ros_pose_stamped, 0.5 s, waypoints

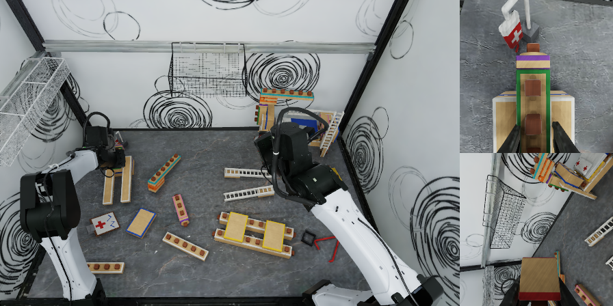R 353 -151 365, 88 22 -42, -32 -38 -87, 31. L 509 369 77, 57 6 -82, 12 -99 1, 31. Camera -131 -49 897, 64 -2 -77, -1 -100 1
right_pose: {position: {x: 0.3528, y: -0.1506, z: 0.3651}, orientation: {x: -0.733, y: 0.416, z: -0.389, w: 0.373}}
right_gripper: {position: 0.0312}
left_pose: {position: {x: 0.5088, y: 0.3693, z: 0.0767}, orientation: {x: -0.952, y: -0.059, z: -0.299, w: 0.015}}
left_gripper: {position: 0.0314}

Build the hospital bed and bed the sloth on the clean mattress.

right_pose: {position: {x: 0.3527, y: -0.1505, z: 0.3651}, orientation: {x: -0.732, y: 0.416, z: -0.389, w: 0.373}}
right_gripper: {position: 0.0000}
left_pose: {position: {x: 0.4947, y: 0.3676, z: 0.0493}, orientation: {x: -0.967, y: -0.060, z: -0.249, w: 0.012}}
left_gripper: {position: 0.0000}
